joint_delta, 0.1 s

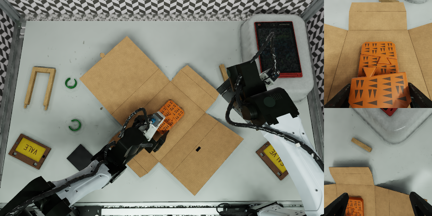R joints 19 94 84 -62 16 63, 360 -232 165, 36 -16 -92, -71 -69 -16, 90. L joints -44 98 33 32 0 1, 300 13 43, 59 -58 -56, -70 -72 0, 76. Camera 155 7 851, 25 -1 -97, -1 -100 1

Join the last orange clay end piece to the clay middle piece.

R500500500500500500501 L503514490501510503485
